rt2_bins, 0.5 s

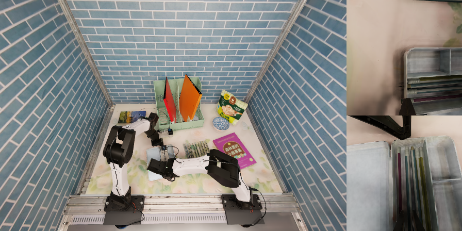R 219 103 26, 62 10 -78, 15 -99 -2, 10. L 328 123 39, -9 -42 -90, -96 -20 19, 0. Camera -123 64 885, 64 -2 -77, -1 -100 1

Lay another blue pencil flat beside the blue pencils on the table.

0 128 128 127 128 128 128 230 128 128 128 128 128 128 255
